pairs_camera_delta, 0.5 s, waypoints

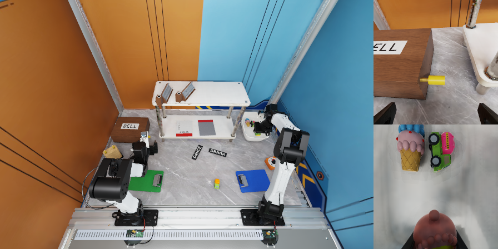R 479 45 1038, 0 36 93, 100 6 -2, 36. L -244 107 937, -9 -46 88, 99 2 11, 96. Camera 863, 1 -65 -76

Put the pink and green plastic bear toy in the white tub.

R: position x=+4 y=+1 z=+17 rotation rx=+1.8 ry=+1.2 rz=-0.2 grip=-36 | L: position x=+0 y=+0 z=+0
